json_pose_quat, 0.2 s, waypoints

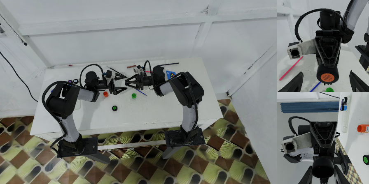R 315 -1 171, 0 100 -1, -2 -1 -100, 34. L 319 19 168, 1 -100 -1, -100 -1 3, 75. Camera -180 -37 959, 48 -2 -88, -8 -100 -2
{"right": {"position": [0.315, -0.001, 0.171], "rotation": [0.705, -0.709, 0.006, 0.008], "gripper": 0.034}, "left": {"position": [0.319, 0.019, 0.168], "rotation": [0.502, 0.511, -0.494, 0.493], "gripper": 0.075}}

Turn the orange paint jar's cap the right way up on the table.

{"right": {"position": [0.316, -0.001, 0.172], "rotation": [0.706, -0.709, 0.005, 0.007], "gripper": 0.024}, "left": {"position": [0.318, 0.019, 0.169], "gripper": 0.034}}
